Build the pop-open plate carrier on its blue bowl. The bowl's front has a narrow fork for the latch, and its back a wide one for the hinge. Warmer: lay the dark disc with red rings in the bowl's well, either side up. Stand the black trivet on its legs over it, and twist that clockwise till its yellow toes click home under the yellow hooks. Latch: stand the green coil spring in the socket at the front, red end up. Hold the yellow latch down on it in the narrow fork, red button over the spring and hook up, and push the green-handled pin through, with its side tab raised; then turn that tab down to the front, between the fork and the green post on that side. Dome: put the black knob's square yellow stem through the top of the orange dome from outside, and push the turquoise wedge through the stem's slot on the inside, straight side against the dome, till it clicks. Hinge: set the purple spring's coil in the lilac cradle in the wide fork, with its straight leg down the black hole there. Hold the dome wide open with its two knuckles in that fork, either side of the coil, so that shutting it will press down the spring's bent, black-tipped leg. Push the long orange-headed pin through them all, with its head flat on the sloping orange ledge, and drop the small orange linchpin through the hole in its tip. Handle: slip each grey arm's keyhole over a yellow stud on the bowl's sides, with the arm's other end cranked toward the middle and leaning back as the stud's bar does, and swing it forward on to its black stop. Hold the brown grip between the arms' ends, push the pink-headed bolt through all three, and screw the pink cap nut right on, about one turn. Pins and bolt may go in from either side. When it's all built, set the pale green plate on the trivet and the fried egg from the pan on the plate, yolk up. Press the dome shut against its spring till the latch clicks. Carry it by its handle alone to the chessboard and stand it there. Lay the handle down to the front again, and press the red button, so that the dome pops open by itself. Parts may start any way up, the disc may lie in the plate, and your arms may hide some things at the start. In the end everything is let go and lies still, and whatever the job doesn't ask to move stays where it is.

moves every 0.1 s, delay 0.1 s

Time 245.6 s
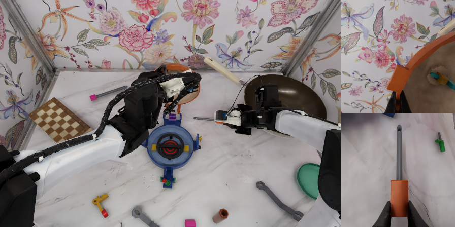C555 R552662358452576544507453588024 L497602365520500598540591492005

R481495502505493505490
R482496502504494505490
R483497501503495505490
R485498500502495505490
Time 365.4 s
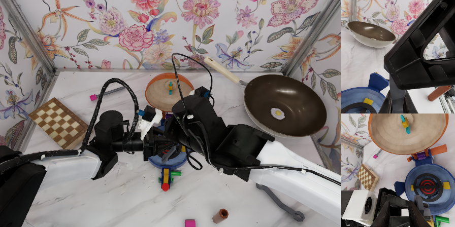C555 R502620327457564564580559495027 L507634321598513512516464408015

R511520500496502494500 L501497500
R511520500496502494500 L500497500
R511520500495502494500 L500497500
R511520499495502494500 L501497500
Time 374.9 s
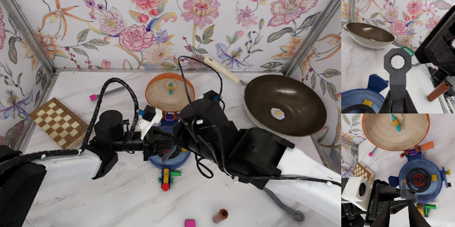C555 R508618321461568562583556491027 L507633321599512510514464408015

R494498510503499505500
R496504509502499502500
R498511509
R498515509
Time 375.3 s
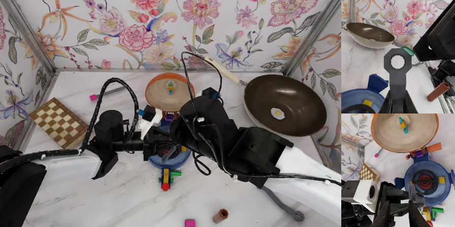C555 R506616323457564564579560493027 L507633321599512510514464408015

R498516510
R498516509
R500514507
R501514505
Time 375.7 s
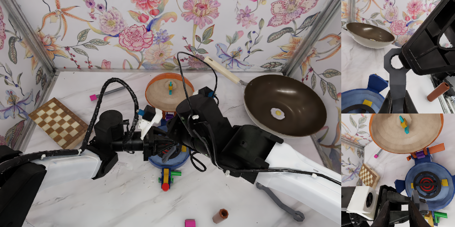C555 R504618325457564564579561493027 L507633321599512510514464408015

R502515505
R502516505
R503517504498500497500
R504518504498500496500
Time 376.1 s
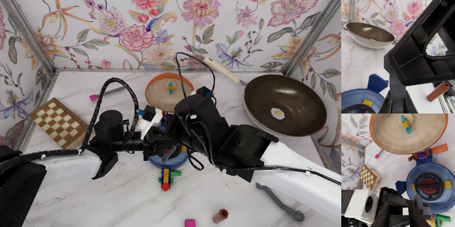C555 R502619326456563564579561494027 L507633321599512510514464408015

R506519503497501495500
R507520502497501495500
R508519501497501495500
R509518501497501494500
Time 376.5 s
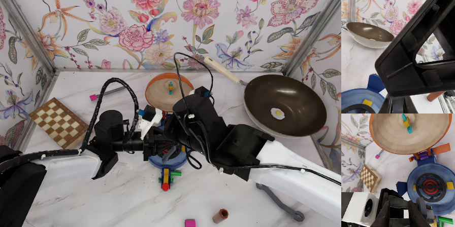C555 R502620327455563564578562494027 L507633321599512511514464408015

R509518500497501494500
R509518500497501494500
R509518500497501495500
R509517500497501495500
R509515499497501495500 L500498500
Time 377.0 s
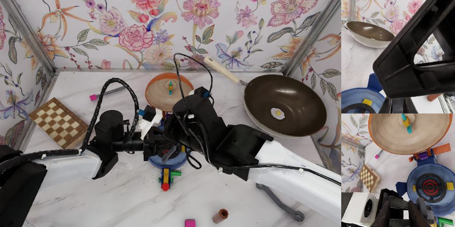C555 R502621327455563564579562494027 L507634321599513511515463408015

R508512499497501495500 L500496500
R507511499497501496500 L500494500503500499490
R507510499497501496500 L500494500503500499490
R506509499498501497500 L500494500503500499490
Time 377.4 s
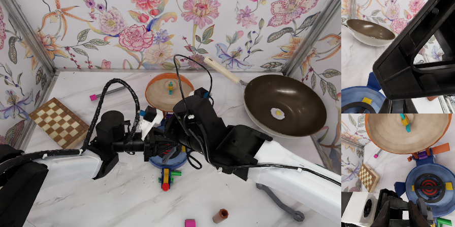C555 R502622328456563563579561495027 L507635321598514511515462409015

R506508499498501497500 L500494499504501499490
R506507499498501497500 L500493499504501499490
R505506499498501497500 L500493500504501498490
R505506499499501497500 L500493500504501498490
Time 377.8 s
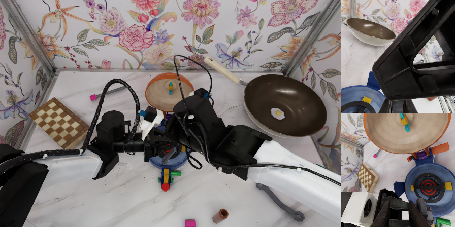C555 R502622328456564563579561495027 L507635321598514511516462409015

R505506499498501497500 L500493500504501498490
R505506499498502497500 L500493500504501498490
R505506499498502497500 L500493500504501498490
R505506499498502497500 L500493500504501498490
R505506499498502497500 L500493500503501498490
R505506499498502497500 L500493500503501498490
R505507499498502497500 L500494500503501499490
R506507499498502497500 L500495499
R506508498498502497500 L500496499
